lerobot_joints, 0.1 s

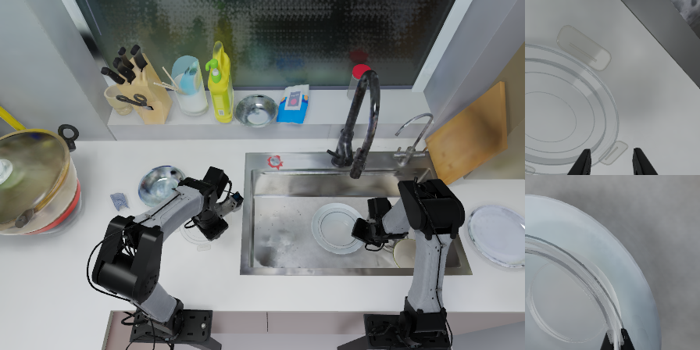R joints 4 131 42 18 -6 27, 334 -266 65, 31 13 -94, -34 -91 -24, 6. L joints -19 94 57 -53 1 27, 253 221 260, 0 -1 -100, -73 -69 1, 34. Camera -104 49 1167, 52 3 -85, 3 -100 -2
{"right_j1.pos": 4.5, "right_j2.pos": 131.2, "right_j3.pos": 42.2, "right_j4.pos": 17.6, "right_j5.pos": -6.1, "right_j6.pos": 27.4, "right_grip.pos": 6, "left_j1.pos": -19.1, "left_j2.pos": 93.5, "left_j3.pos": 56.7, "left_j4.pos": -53.2, "left_j5.pos": 0.7, "left_j6.pos": 27.4, "left_grip.pos": 35}

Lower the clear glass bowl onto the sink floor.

{"right_j1.pos": 4.4, "right_j2.pos": 122.2, "right_j3.pos": 40.9, "right_j4.pos": 11.1, "right_j5.pos": -6.6, "right_j6.pos": 27.2, "right_grip.pos": 0, "left_j1.pos": -19.1, "left_j2.pos": 93.5, "left_j3.pos": 56.7, "left_j4.pos": -53.2, "left_j5.pos": 0.7, "left_j6.pos": 27.4, "left_grip.pos": 36}
